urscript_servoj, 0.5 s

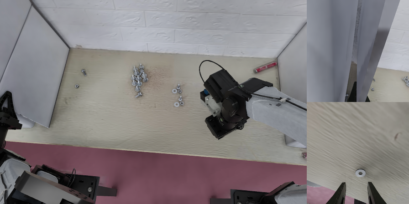R joints 34 92 55 -54 -1 1, 213 -164 37, -2 1 -100, 54 -84 -2, 36. L joints 70 48 5 45 68 -11, 215 447 194, 100 4 2, 4 -99 15, 4. Camera -4 1 703, 41 7 -91, 9 -100 -4
servoj([0.5866, 1.6021, 0.9617, -0.9374, -0.0218, 0.0167]) # right
rq_move(156) # right
servoj([1.2252, 0.8298, 0.0934, 0.7811, 1.1851, -0.1905]) # left
rq_move(244) # left

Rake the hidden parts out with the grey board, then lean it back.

rq_move(157) # right
servoj([1.2452, 0.6993, 0.1736, 0.6065, 1.1799, -0.1856]) # left
rq_move(255) # left
